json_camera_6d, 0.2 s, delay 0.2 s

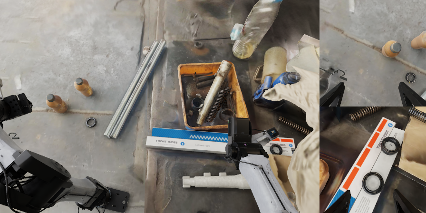R 349 153 738, 63 11 77, 39 81 -43, 66. L -491 9 671, -18 -3 98, 92 -36 15, 85. Camera 820, 0 -42 -91
{"right": {"position": [0.349, 0.153, 0.738], "rotation": [0.672, -0.570, -0.474, 0.386, 0.815, -0.432], "gripper": 0.066}, "left": {"position": [-0.491, 0.009, 0.671], "rotation": [-0.351, -0.932, -0.093, 0.919, -0.362, 0.155], "gripper": 0.085}}

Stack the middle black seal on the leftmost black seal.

{"right": {"position": [0.354, 0.153, 0.742], "rotation": [0.670, -0.566, -0.481, 0.380, 0.817, -0.434], "gripper": 0.066}, "left": {"position": [-0.492, 0.009, 0.671], "rotation": [-0.352, -0.932, -0.092, 0.919, -0.362, 0.155], "gripper": 0.085}}
